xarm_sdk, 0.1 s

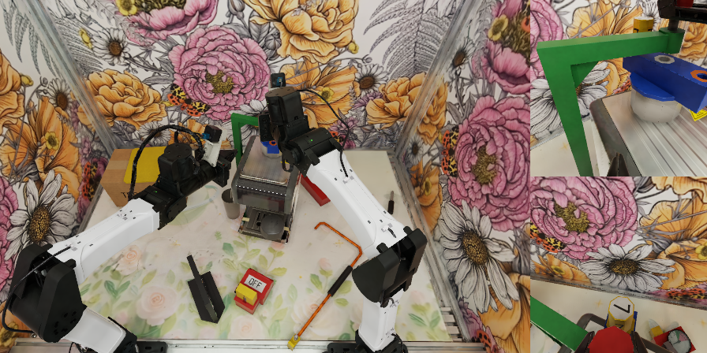R 475 -67 400, 91 16 -39, 17 -99 0, 26. L 423 43 315, 77 -61 -18, -62 -78 0, 0. Camera -124 -52 883, 64 1 -77, 1 -100 -1
right.set_servo_cartesian([475.4, -67.5, 399.6, -179.4, -67.3, 9.2])
right.set_gripper_position(228)
left.set_servo_cartesian([423.1, 42.6, 315.2, 179.6, -79.4, -38.1])
left.set_gripper_position(0)

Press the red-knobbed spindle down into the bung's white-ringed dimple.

right.set_servo_cartesian([474.2, -67.7, 389.5, -180.9, -65.3, 10.6])
right.set_gripper_position(133)
left.set_servo_cartesian([423.1, 42.6, 315.2, 179.6, -79.3, -38.0])
